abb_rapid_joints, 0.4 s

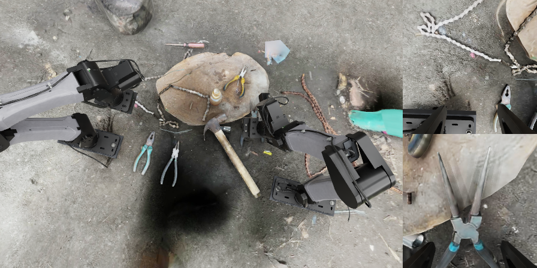R joints 43 90 27 -2 -3 27, 201 -162 -15, 27 33 -90, 32 -92 -24, 82. L joints -45 60 44 -68 -6 -45, 131 273 105, 13 3 -99, 1 -100 -3, 63. Camera -97 -49 979, 21 6 -98, 26 -97 0
T_ROB_R: MoveAbsJ [43.0,89.8,27.5,-1.7,-2.6,26.9], vmax, fine, tool0;
T_ROB_R: g_MoveTo 82.2;
T_ROB_L: MoveAbsJ [-44.7,60.2,43.6,-68.4,-6.1,-44.7], vmax, fine, tool0;
T_ROB_L: g_MoveTo 62.9;

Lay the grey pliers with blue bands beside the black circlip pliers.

T_ROB_R: MoveAbsJ [43.1,90.3,27.5,-0.6,-3.2,27.0], vmax, fine, tool0;
T_ROB_R: g_MoveTo 81.5;
T_ROB_L: MoveAbsJ [-45.0,59.4,44.2,-68.6,-5.1,-44.4], vmax, fine, tool0;
T_ROB_L: g_MoveTo 64.1;
